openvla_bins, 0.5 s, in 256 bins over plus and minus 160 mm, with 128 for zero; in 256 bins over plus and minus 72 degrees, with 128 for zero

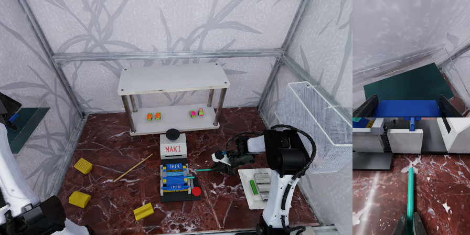R 181 252 890, -83 42 36, -6 -71 70, 7. L -536 -2 531, -68 6 73, 39 -81 44, 75. Camera 828, 0 -70 -72

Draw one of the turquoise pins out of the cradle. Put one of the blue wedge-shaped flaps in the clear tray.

128 128 128 128 128 128 0 127 154 154 118 138 119 185
